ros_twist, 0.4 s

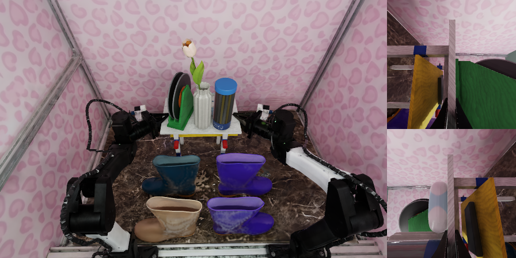R 435 -108 298, 65 76 -7, -7 -3 -100, 9. L 442 169 298, 60 -80 -4, 5 -1 100, 8. Camera -119 55 892, 64 1 -77, -1 -100 -2

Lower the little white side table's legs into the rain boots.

right_twist: {linear: {x: 0.011, y: 0.001, z: 0.014}, angular: {x: -0.04, y: 0.14, z: -0.02}}
right_gripper: {position: 0.000}
left_twist: {linear: {x: 0.012, y: 0.001, z: 0.012}, angular: {x: 0.02, y: 0.10, z: 0.00}}
left_gripper: {position: 0.000}
